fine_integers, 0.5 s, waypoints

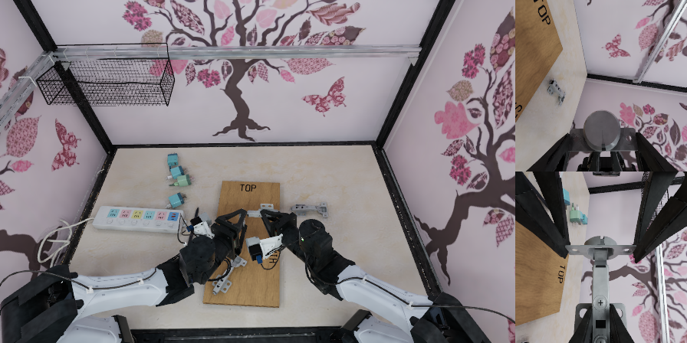R 287 -74 197, 75 64 -18, 18 6 98, 16. L 272 -10 197, 83 -54 -15, 18 0 98, 62. Camera -118 -52 883, 63 0 -77, -2 -100 -1
28748,-7409,19733,9467,18647,16163,1583,27235,-1014,19660,15070,9165,6608,6177

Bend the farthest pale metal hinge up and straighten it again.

28713,-6614,21571,7749,19368,17790,0,26901,-2495,21688,14983,7438,5185,2070
